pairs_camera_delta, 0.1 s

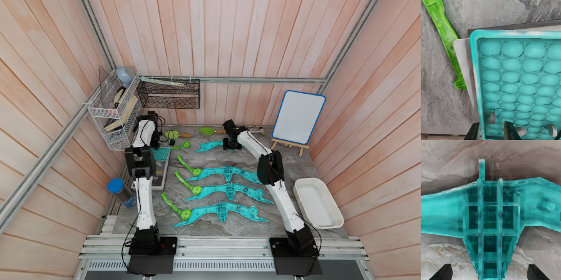R 131 47 1085, -1 33 94, 100 -2 1, 64. L -321 42 1025, -10 56 82, -10 81 -57, 21. Camera 886, 1 -65 -76

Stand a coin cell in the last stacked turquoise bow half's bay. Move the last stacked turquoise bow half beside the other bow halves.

R: position x=-1 y=-3 z=+10 rotation rx=+0.9 ry=-0.4 rz=+0.6 grip=+1 | L: position x=+0 y=+1 z=+1 rotation rx=+0.0 ry=+0.0 rz=+0.1 grip=-1
